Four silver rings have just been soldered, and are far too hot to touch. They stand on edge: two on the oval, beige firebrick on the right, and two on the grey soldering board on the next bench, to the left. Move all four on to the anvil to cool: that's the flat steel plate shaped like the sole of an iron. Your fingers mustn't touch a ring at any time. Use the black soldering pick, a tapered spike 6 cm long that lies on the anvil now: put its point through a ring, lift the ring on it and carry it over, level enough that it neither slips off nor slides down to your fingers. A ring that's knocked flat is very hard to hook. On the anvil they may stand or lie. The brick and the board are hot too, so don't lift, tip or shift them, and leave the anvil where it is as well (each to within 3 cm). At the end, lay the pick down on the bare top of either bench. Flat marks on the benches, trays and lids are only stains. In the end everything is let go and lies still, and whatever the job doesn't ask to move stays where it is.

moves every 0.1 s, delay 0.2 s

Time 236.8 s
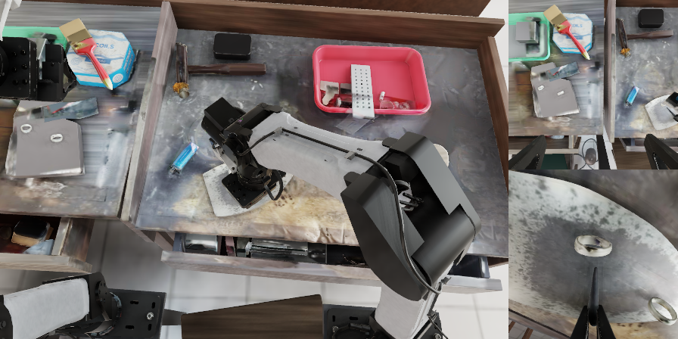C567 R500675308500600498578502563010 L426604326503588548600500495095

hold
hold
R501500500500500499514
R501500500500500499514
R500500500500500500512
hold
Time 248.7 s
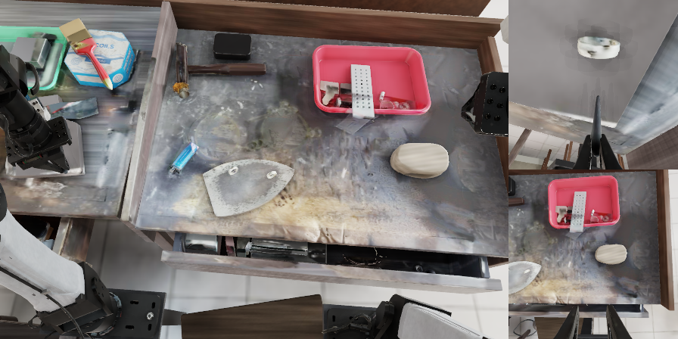C567 R573604314501588548600503492028 L407667319507598484590501545009

L497500506
L497500505
L498499505
L498499504
L498499504
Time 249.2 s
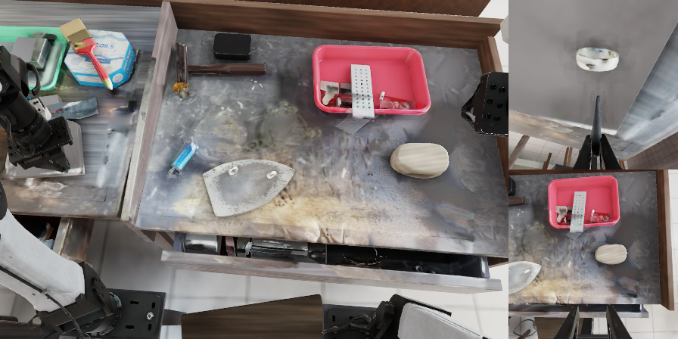C567 R573604314501588548600503492028 L407668320506599486590501544009

L499499504
L499498504
L500498504
L499498503
L500498502
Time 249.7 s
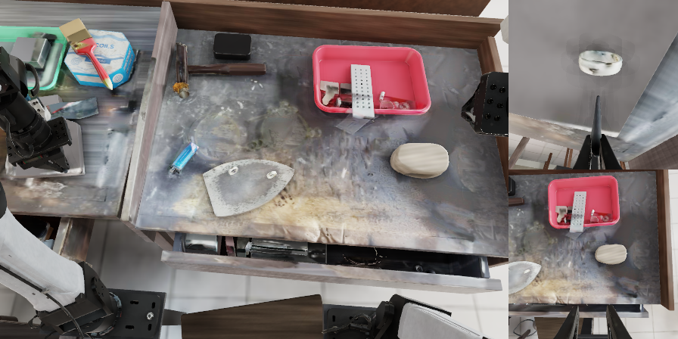C567 R573604314501588548600503492028 L406668320506599486590501544009

hold
hold
hold
hold
hold
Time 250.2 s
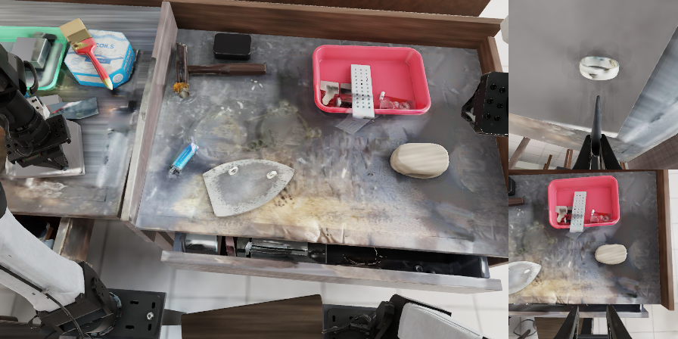C567 R573604314501588548600503492028 L406668321506599487590501544009

L500500501500499500492
L498501502501498501492
L497501506503498502492
L495502510504498502492
L494502512506498503492
L493502514506498503492
L493501514507498504492
L492501514506498504492
L492501515507498504492
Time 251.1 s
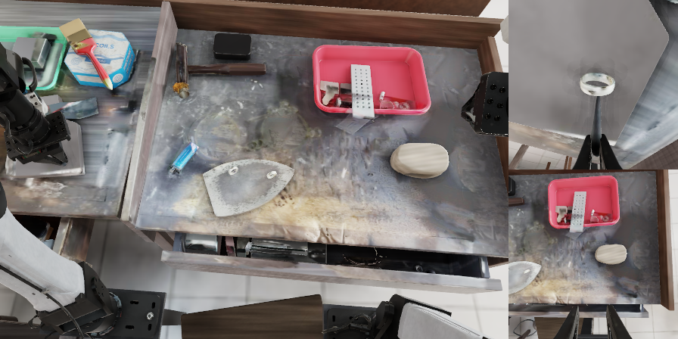C567 R573604314501588548600503492028 L404668324504600492590500544009

L492501515507498504492
L492501516507499504492
L492500515507499504492
L494500511505498503492
L495500508504498502492
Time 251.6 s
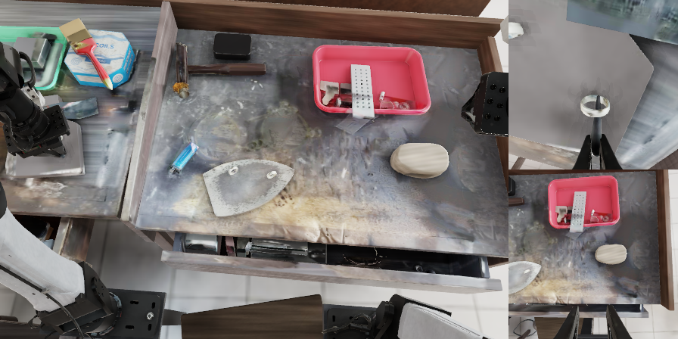C567 R573604314501588548600503492028 L403668329501600499590500544009

L496500505502498502492
L497500503
L497498503502498502492
L497496504503499502492
L496489504505499503492
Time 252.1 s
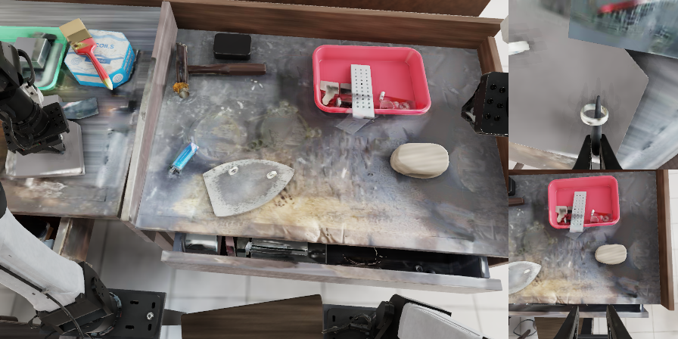C567 R573604314501588548600503492028 L402668331499600502590500544009

L496481505507499504492
L496473506510499505492
L496466506512499505492
L496473505509499504492
L497484503506499503492
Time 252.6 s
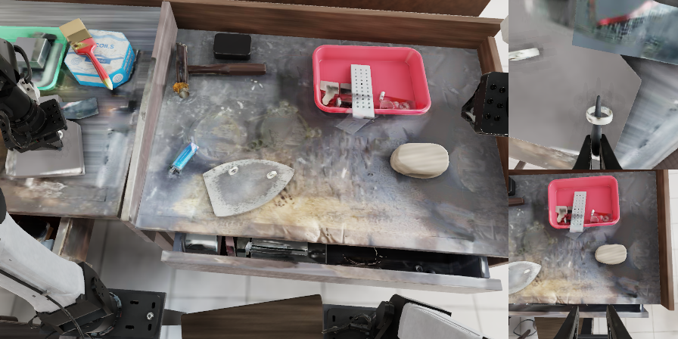C567 R573604314501588548600503492028 L401665332498600506590499544009

L498492501503499502492
L498494501502499502492
L498494500
L498494500
L498495500
L499495500
L499497500
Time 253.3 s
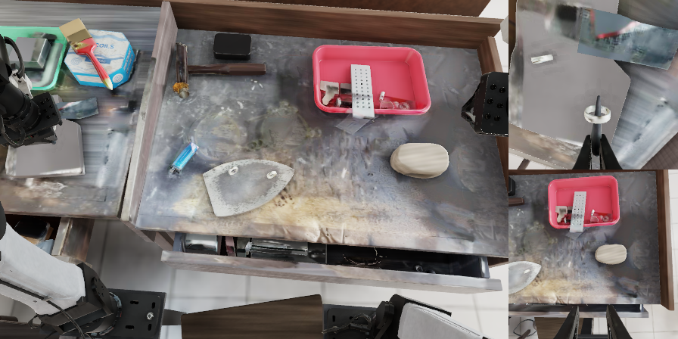C567 R573604314501588548600503492028 L401660333495599511590499544009

hold
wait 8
L504493498
L508485497
L521480494501504500492
L532475492502507501492
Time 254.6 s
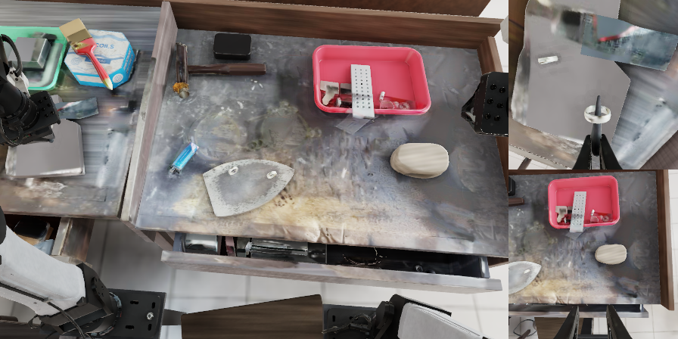C567 R573604314501588548600503492028 L401659333494599512589500545009

L547478489502515500492
L555487483500520500492
L560498477497522499492
L563503475496522499492
L564503477497522499492
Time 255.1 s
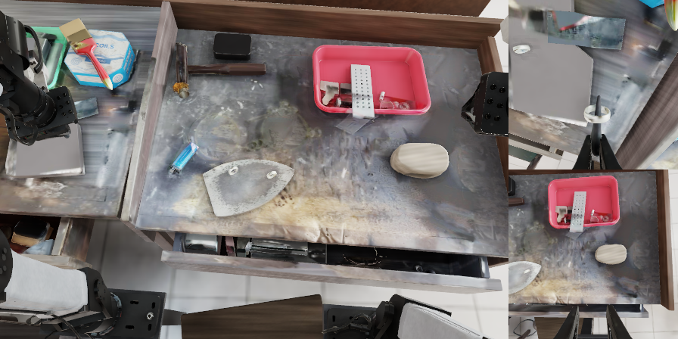C567 R573604314501588548600503492029 L415651330494598518595500532009

L563502477498522500492
L562501478499521500492
L561501478499520500492
L560502478498519500492
L559503478498518500492
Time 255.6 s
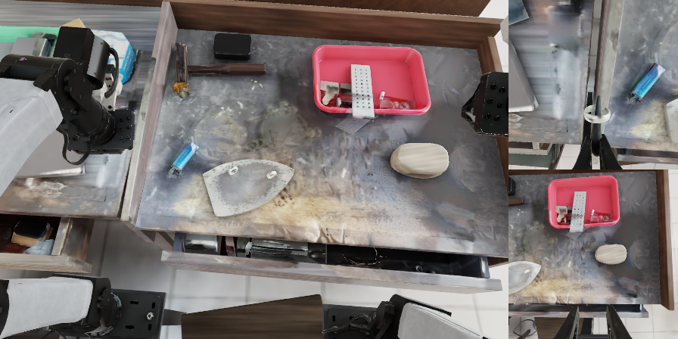C567 R573604314501588548600503492029 L442651323501599517600500499009

L559503478498517501492
L559503478498517501492
L559505480499518501492
L559506484499519501492
L553511488500519501492
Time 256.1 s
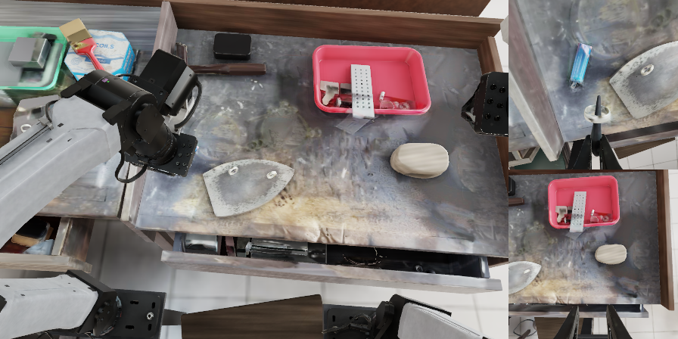C567 R573604314501588548600503492029 L467651314506599515595499470009

L547515491501519500492
L539522495500513500492
L534527497499508501492
L526533499498504501492
L520536499498502501492
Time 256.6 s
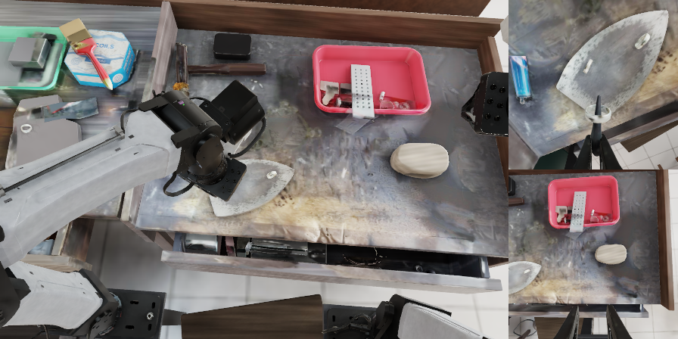C567 R573604314501588548600503492029 L485657308507599511586500449009

L513533500
L508532499
L506526499
L505521500499501500492
L505518500
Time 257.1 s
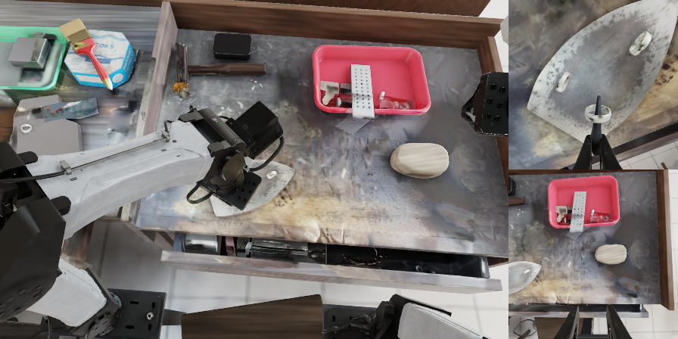C567 R573604314501588548600503492029 L490668307505599509585500447009

L504518499
L502516497
L501512496
L502509496
L502508496
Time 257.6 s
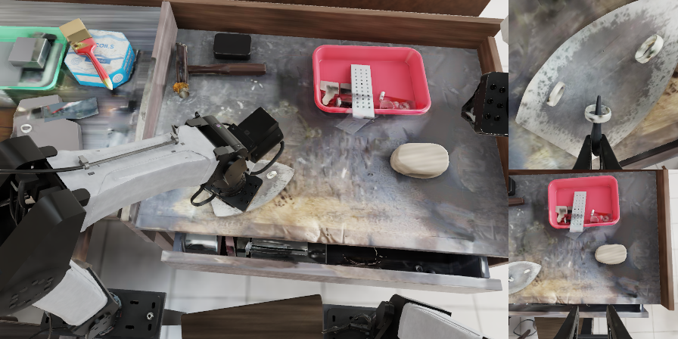C567 R573604314501588548600503492029 L491672308506599510585500447009

L501508496
L501508496
L500507496
L500505496
L500502497
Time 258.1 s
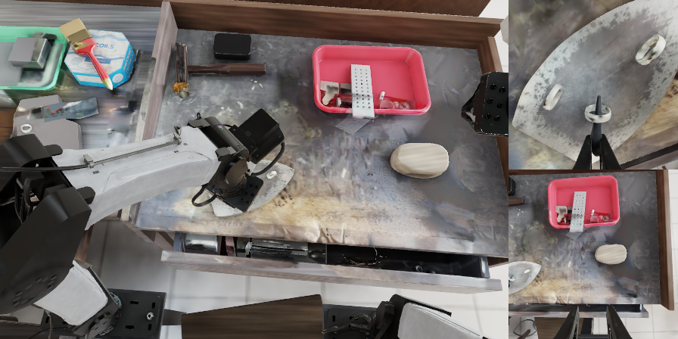C567 R573604314501588548600503492029 L491673308506599510585500447009

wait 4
L498501499499500501492
L497501497
L495501493497500502492
L493501490495500503492
L491500488494500504492
L489500486493500505492
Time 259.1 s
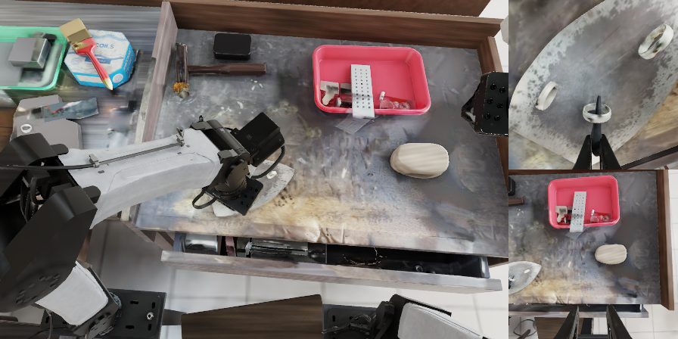C567 R573604314501588548600503492029 L491674307505600508584501446009

L488500485492500505492
L488500484492500505492
L489495485494499503492
L490490487495499502492
L492483490498499500492
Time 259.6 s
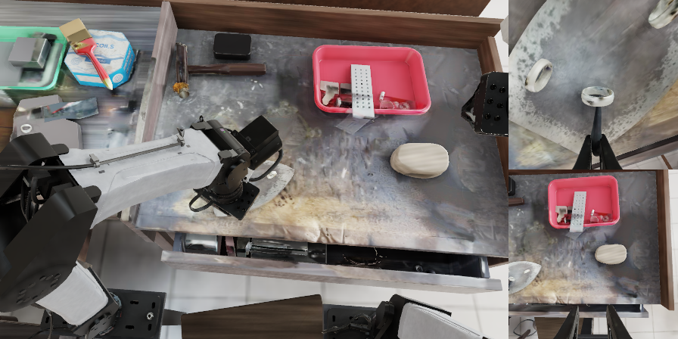C567 R573604314501588548600503492029 L488675303501600502584500446009

L495475493501499498492
L495462496502499497492
L493454498502499499492
L482448502501497501492
L471445507501495502492
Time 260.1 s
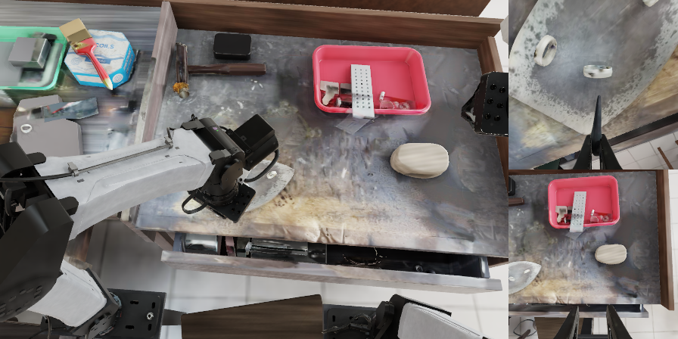C567 R573604314501588548600503492029 L487669301501600500584499446009

L457455508498488502492
L449465509496482503492
L442477510495478503492
L440483510495477503492
L437486513496477502492
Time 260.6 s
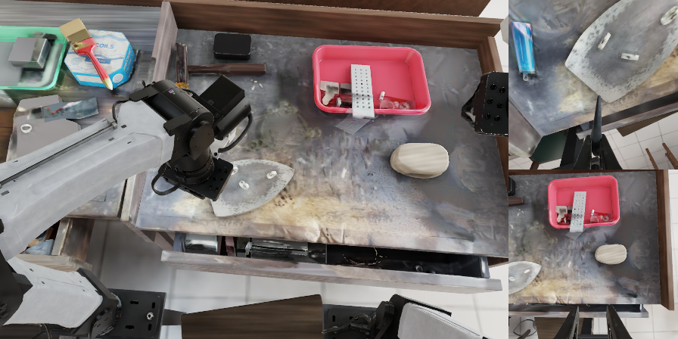C567 R573604314501588548600503492029 L476655305501600500591499459009

L435489512496478501492
L434491512496479501492
L435492511496479501492
L437492511496480500492
L438492514496480499492
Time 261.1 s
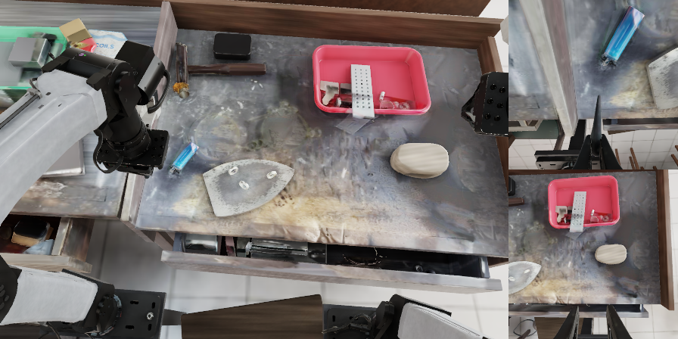C567 R573604314501588548600503492029 L450653312499600495600500494009

L438493517495480499492
L439493517495480498492
L440493515495480498492
L440493514496480498492
L444494512495479497492
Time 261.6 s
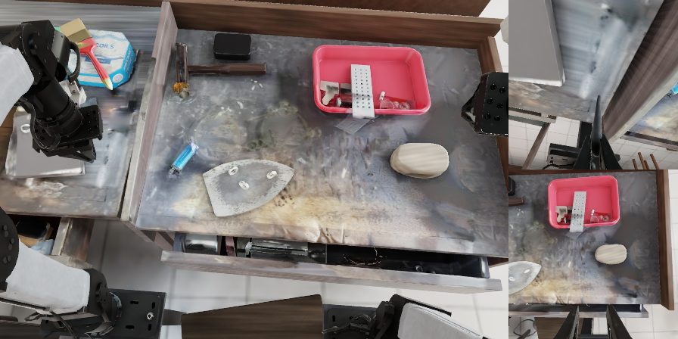C567 R573604314501588548600503492029 L426653319502600490597500524009

L448496510495479497492
L456499508495480497492
L461501505495480497492
L470509503496486497492
L475517502497491498492
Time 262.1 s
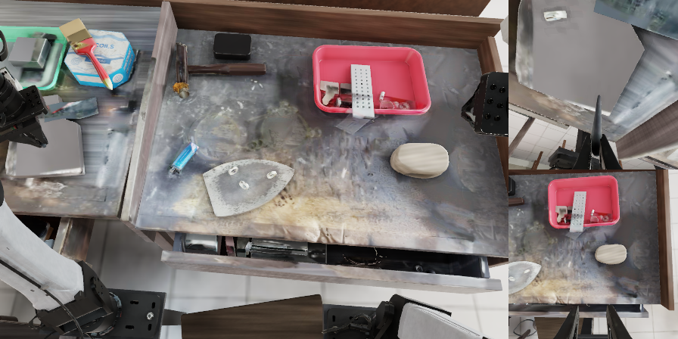C567 R573604314501588548600503492029 L400654327507599488585500553009

L486522499498495498492
L492524502
L494521503502499500492
L494519504502499501492
L494515505503499501492
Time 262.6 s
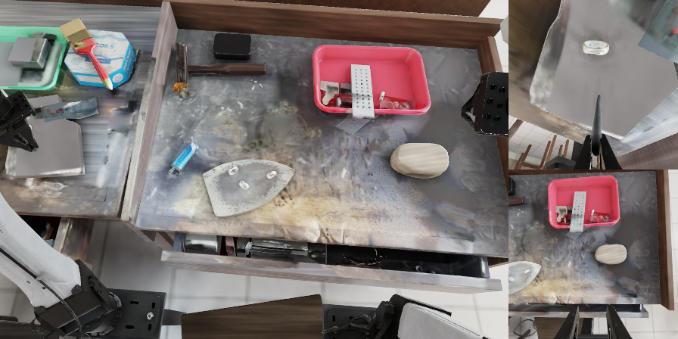C567 R573604314501588548600503492029 L393662328510598485579501561009

L494513504
L496508501
L496505500
L497502498
L498501497
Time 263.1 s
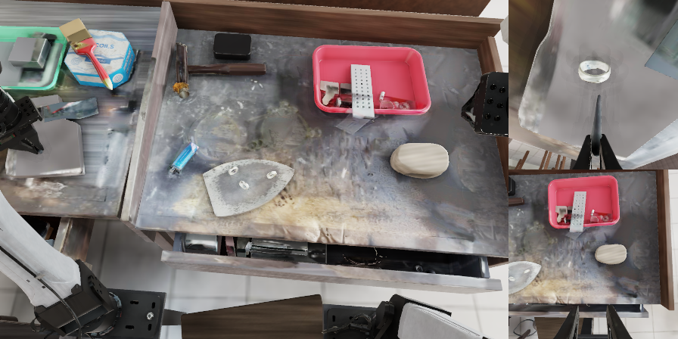C567 R573604314501588548600503492029 L392667330509599488579500561009

L498501496
L499501496
L499501496
L500501496
L501500497
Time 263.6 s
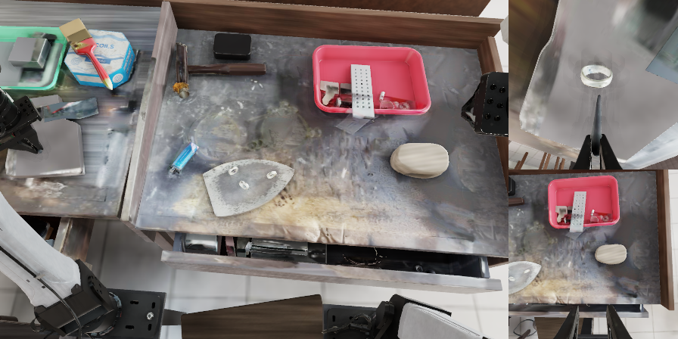C567 R573604314501588548600503492029 L391668330509599489579500561009

L501500498
hold
hold
hold
hold
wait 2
